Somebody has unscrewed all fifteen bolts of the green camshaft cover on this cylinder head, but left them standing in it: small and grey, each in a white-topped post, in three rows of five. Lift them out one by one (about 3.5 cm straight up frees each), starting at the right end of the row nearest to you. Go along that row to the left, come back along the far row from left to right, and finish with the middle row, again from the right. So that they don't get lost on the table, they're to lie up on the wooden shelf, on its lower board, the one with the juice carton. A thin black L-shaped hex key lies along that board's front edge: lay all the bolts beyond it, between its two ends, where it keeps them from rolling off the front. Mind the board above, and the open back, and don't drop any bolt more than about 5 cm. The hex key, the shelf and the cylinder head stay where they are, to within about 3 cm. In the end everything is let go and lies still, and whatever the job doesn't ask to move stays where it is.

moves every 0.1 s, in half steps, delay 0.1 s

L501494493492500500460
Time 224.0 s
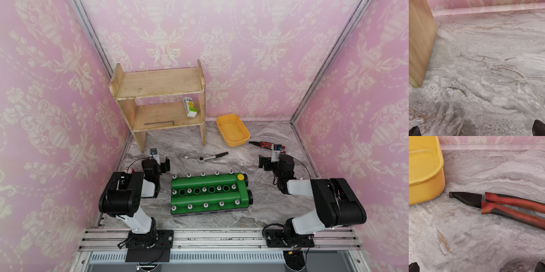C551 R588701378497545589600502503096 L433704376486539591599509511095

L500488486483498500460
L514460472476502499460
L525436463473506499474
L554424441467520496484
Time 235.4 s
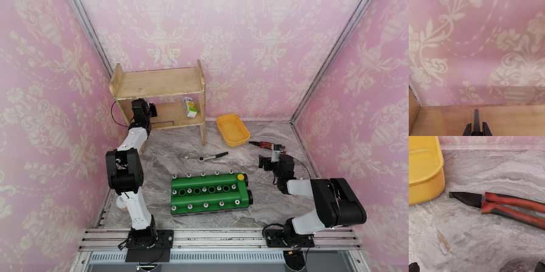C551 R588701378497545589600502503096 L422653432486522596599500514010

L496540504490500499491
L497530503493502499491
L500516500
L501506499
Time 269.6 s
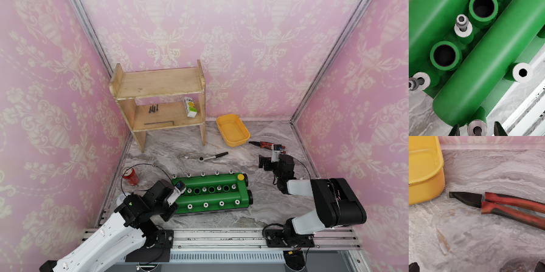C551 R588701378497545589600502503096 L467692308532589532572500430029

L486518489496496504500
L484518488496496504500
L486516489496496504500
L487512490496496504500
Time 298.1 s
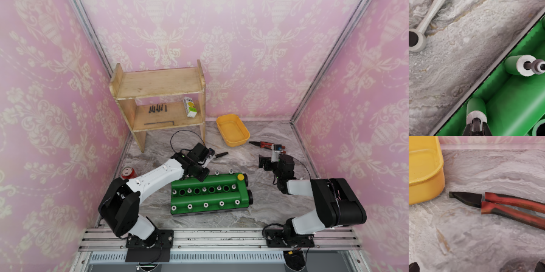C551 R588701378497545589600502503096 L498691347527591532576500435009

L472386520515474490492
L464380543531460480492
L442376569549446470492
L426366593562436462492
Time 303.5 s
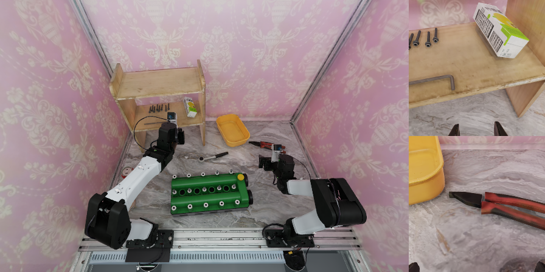C551 R588701378497545589600502503096 L468656384507543590600501491029

L622586351423566522500
L618576361427564527500
L615578367430564532500
L614590377437562536500
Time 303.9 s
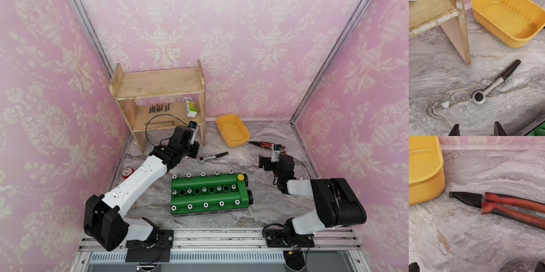C551 R588701378497545589600502503096 L490663367530569566591500458029

L610594384445558539500
L596606407458550535500
L585612427469542529500
L549610455482526519500
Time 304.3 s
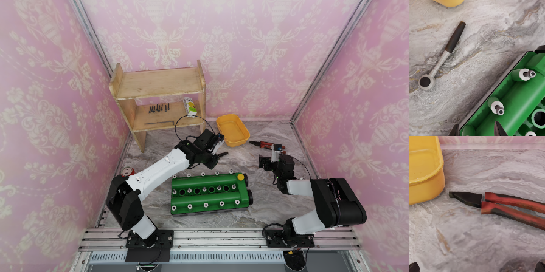C551 R588701378497545589600502503096 L512675354535586538574500433029

L525600477492514511500
L504582484494506506500
L494574483493502507500
L494552483493502507500
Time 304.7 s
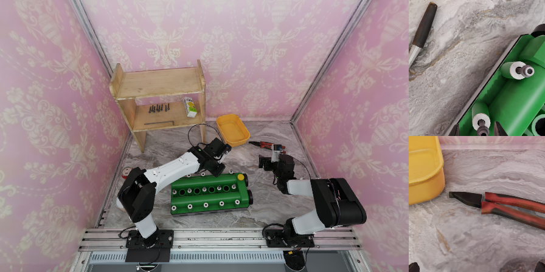C551 R588701378497545589600502503096 L517689351533589531569500427029

L493534482494502506500
L493524482494502506500
L490522479493502507500
L488524478493502507500
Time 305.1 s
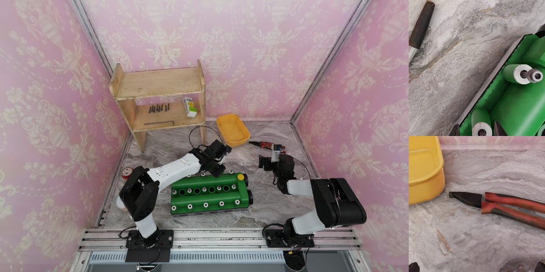C551 R588701378497545589600502503096 L517692352533589532569500427029

L487524476493502507500
L488522478493502507500
L493512485494502506500
L496502490
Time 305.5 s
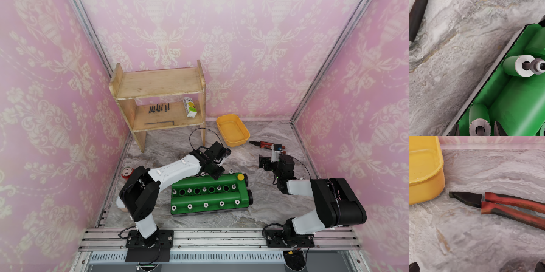C551 R588701378497545589600502503096 L516694350532590530568500427029

L494500494
L497500497
hold
hold
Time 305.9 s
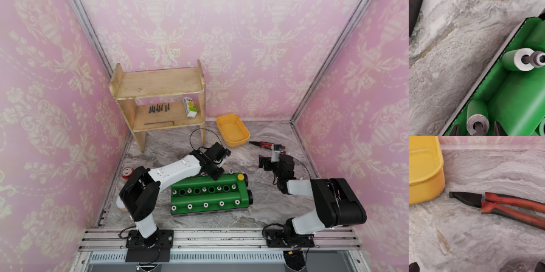C551 R588701378497545589600502503096 L516695349530591528568500427029

L501496501
L503496503
L503496503
L503496503
L503496503
L503496503
L503496503
L503496503
hold
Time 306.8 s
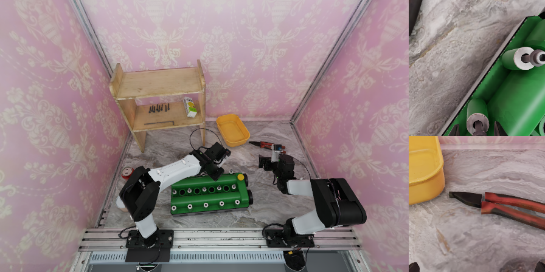C551 R588701378497545589600502503096 L516695349530591528568500427029

hold
hold
hold
L500502500500500500470
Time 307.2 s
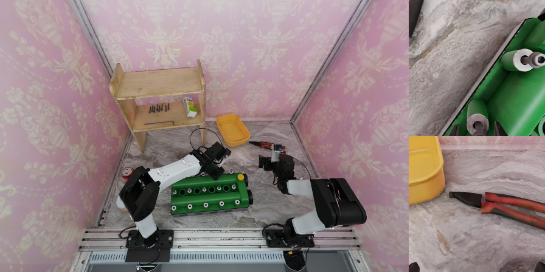C551 R588701378497545589600502503096 L516694349530591528568500426029

L500500500500500500470
L500500500500500500489
L500502500500500500491
L500502500500500500491
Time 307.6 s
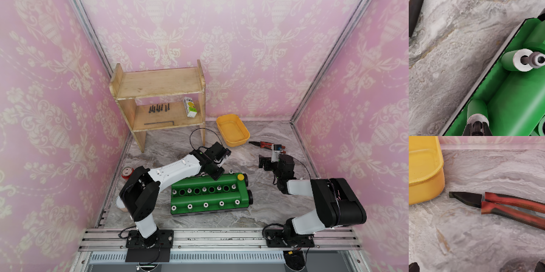C551 R588701378497545589600502503096 L516694349530591528568500426010

L500502500500500500491
L494474494
L487448490497498503491
L482418493497496503491
L477400495500492503491
L459396505508484494491
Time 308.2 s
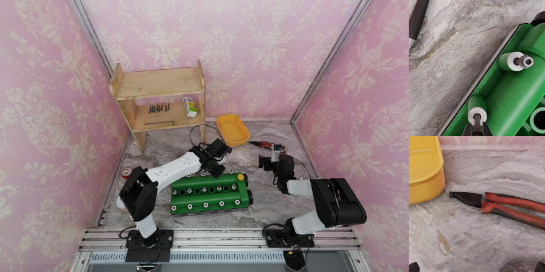C551 R588701378497545589600502503096 L516688349530591527568500426010

L444394518515474487491
L409388534529462476491
L382382558541450467491
L350392569552440464491
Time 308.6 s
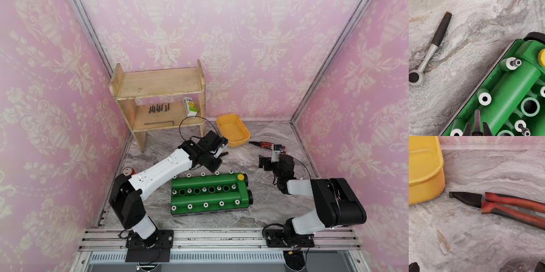C551 R588701378497545589600502503096 L510672351535586538574500432010

L340400573559434462491
L336412575565432465491
L336416575567432468491
L333416577573434473491
